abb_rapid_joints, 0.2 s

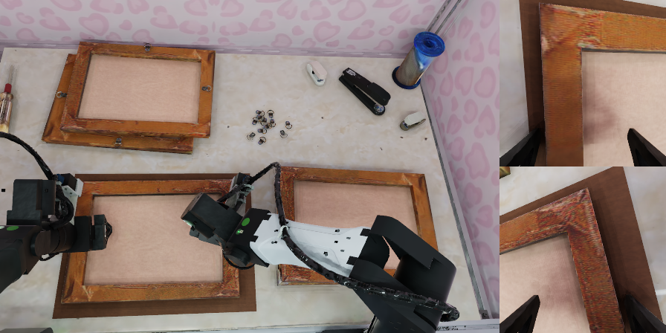R joints 57 105 58 -22 18 70, 255 -13 28, 44 11 -89, -24 -94 -24, 88. L joints -1 73 27 -22 12 -5, 243 264 28, 34 -22 -91, -1 -97 23, 89. Camera -8 11 863, 43 -10 -90, -4 -100 9
T_ROB_R: MoveAbsJ [56.5,105.2,58.0,-21.8,18.2,69.9], vmax, fine, tool0;
T_ROB_R: g_MoveTo 88.2;
T_ROB_L: MoveAbsJ [-0.9,73.1,26.9,-22.4,12.0,-5.0], vmax, fine, tool0;
T_ROB_L: g_MoveTo 89.0;

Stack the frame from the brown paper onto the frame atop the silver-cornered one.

T_ROB_R: MoveAbsJ [57.4,106.6,59.7,-18.1,13.4,70.2], vmax, fine, tool0;
T_ROB_R: g_MoveTo 89.6;
T_ROB_L: MoveAbsJ [-1.8,74.2,26.2,-24.3,17.0,-6.5], vmax, fine, tool0;
T_ROB_L: g_MoveTo 89.6;
